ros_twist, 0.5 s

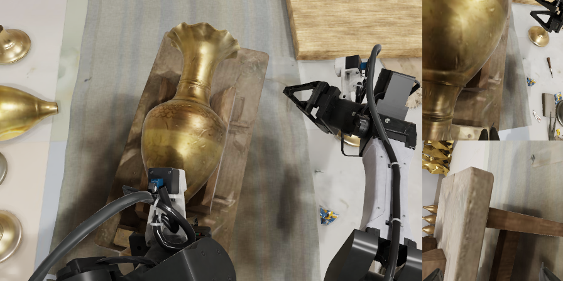R 462 -198 254, 60 70 -39, 8 -53 -84, 71. L 168 7 392, 69 -27 -67, -11 -95 28, 0. Camera 4 -3 970, 45 -3 -89, -1 -100 3

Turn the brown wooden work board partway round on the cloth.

right_twist: {linear: {x: 0.071, y: 0.013, z: -0.020}, angular: {x: 0.40, y: 0.02, z: 0.10}}
right_gripper: {position: 0.070}
left_twist: {linear: {x: -0.008, y: -0.108, z: -0.086}, angular: {x: 0.08, y: 0.04, z: 0.21}}
left_gripper: {position: 0.000}
